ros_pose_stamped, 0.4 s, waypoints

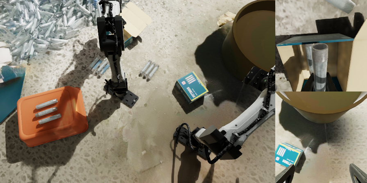R 279 -277 309, 50 -2 -87, 0 -100 2, 94. L 270 454 72, 8 9 -99, 97 -25 6, 20. Camera -217 -36 983, 27 19 -95, 58 -82 0
right_pose: {position: {x: 0.2787, y: -0.2771, z: 0.3088}, orientation: {x: 0.966, y: 0.005, z: 0.258, w: 0.009}}
right_gripper: {position: 0.0940}
left_pose: {position: {x: 0.2705, y: 0.4544, z: 0.0717}, orientation: {x: -0.789, y: -0.612, z: -0.060, w: 0.010}}
left_gripper: {position: 0.0200}

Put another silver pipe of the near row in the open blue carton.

right_pose: {position: {x: 0.2785, y: -0.2770, z: 0.3088}, orientation: {x: 0.966, y: 0.005, z: 0.258, w: 0.009}}
left_pose: {position: {x: 0.2703, y: 0.4496, z: 0.0355}, orientation: {x: -0.765, y: -0.643, z: 0.000, w: 0.010}}
left_gripper: {position: 0.0077}
